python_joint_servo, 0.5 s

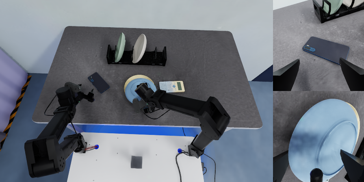R joints 52 98 59 -23 15 -65, 287 -29 57, 48 18 -86, 80 31 51, 91. L joints 13 63 20 10 24 23, 318 308 94, 83 -23 -50, -32 -94 -11, 75. Camera -99 11 882, 46 0 -89, 3 -100 1
right.servo_j([0.903, 1.718, 1.032, -0.395, 0.270, -1.132])
right.gripper.move(0.091)
left.servo_j([0.231, 1.108, 0.353, 0.180, 0.421, 0.395])
left.gripper.move(0.075)

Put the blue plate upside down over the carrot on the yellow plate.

right.servo_j([0.865, 1.766, 1.063, -0.372, 0.254, -1.165])
right.gripper.move(0.092)
left.gripper.move(0.074)
